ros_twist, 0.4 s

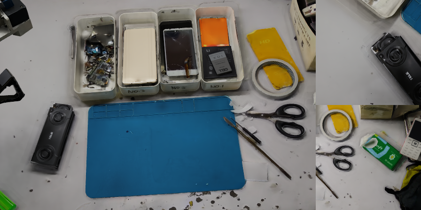R 272 -277 322, 48 0 -87, 0 -100 0, 93. L 345 285 160, 22 -26 -94, -75 -66 1, 93. Camera -4 5 704, 48 4 -88, 1 -100 -4

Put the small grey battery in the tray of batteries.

right_twist: {linear: {x: 0.000, y: 0.000, z: 0.000}, angular: {x: 0.00, y: 0.00, z: 0.00}}
right_gripper: {position: 0.093}
left_twist: {linear: {x: 0.000, y: 0.001, z: -0.001}, angular: {x: -0.01, y: 0.00, z: 0.00}}
left_gripper: {position: 0.093}
